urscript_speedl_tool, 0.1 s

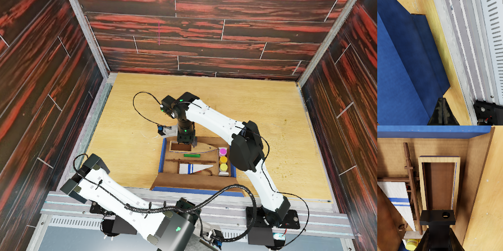R 1 773 428, 5 100 -1, 5 1 100, 20. L 11 669 131, 23 82 53, -38 58 -72, 0. Camera 883, 1 84 55, 100 -1 0

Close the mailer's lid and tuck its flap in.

speedl(in_tool([0.016, -0.005, 0.007, 0.04, 0.05, 0.01]), a=5) # right
rq_move(238) # right
speedl(in_tool([-0.006, 0.005, 0.006, 0.00, 0.00, 0.00]), a=5) # left
rq_move(255) # left
